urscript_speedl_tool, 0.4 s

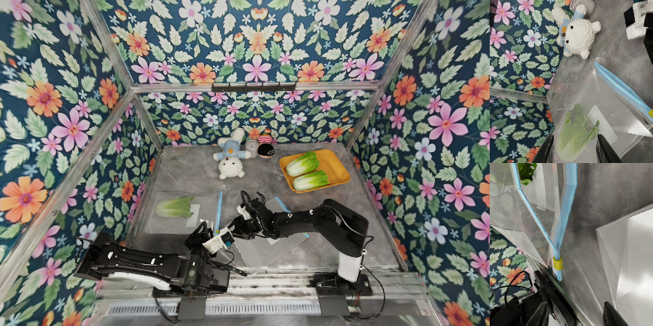R -71 827 308, -83 56 -3, 56 83 -4, 43. L -147 687 272, 3 32 95, 41 86 -30, 35. Camera 890, -1 77 64, 100 1 0

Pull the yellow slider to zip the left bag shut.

speedl(in_tool([-0.004, 0.000, 0.006, 0.00, 0.01, 0.00]), a=5) # right
rq_move(146) # right
speedl(in_tool([0.000, 0.000, 0.000, 0.00, 0.00, 0.00]), a=5) # left
rq_move(163) # left
